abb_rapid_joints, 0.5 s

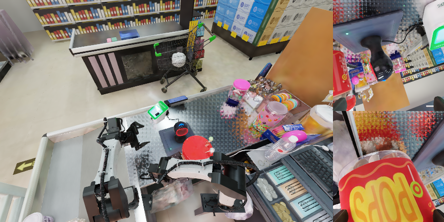R joints 73 101 64 -73 40 -30, 168 -42 88, 53 -45 -72, 83 45 33, 94. L joints 15 72 54 -44 50 -103, 300 178 174, 49 -66 -57, 87 39 29, 94. Camera -90 42 842, 64 2 -76, 1 -100 -2
T_ROB_R: MoveAbsJ [73.4,101.5,63.6,-73.4,39.6,-30.2], vmax, fine, tool0;
T_ROB_R: g_MoveTo 94.0;
T_ROB_L: MoveAbsJ [15.5,72.5,54.2,-44.4,50.0,-103.1], vmax, fine, tool0;
T_ROB_L: g_MoveTo 94.0;

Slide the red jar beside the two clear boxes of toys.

T_ROB_R: MoveAbsJ [60.3,88.9,50.4,-66.1,42.0,-56.5], vmax, fine, tool0;
T_ROB_L: MoveAbsJ [15.5,72.5,54.2,-44.4,50.0,-103.0], vmax, fine, tool0;
